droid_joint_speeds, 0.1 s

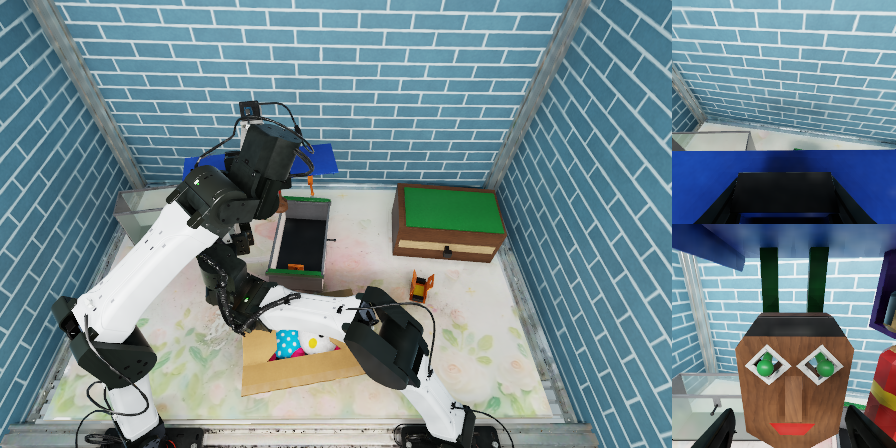R joints 66 124 98 35 54 -7, 371 173 300, 98 19 7, 19 -98 0, 75. L joints -47 106 132 -58 -52 -27, 400 79 429, 93 16 -34, 17 -98 0, 56. Camera -132 -48 875, 64 -2 -77, -1 -100 2

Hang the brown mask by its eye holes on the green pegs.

[0.17, -0.31, -0.60, 0.27, 0.19, -0.03, 0.20, 0.00, 0.00, 0.00, 0.00, 0.00, 0.00, 0.85]
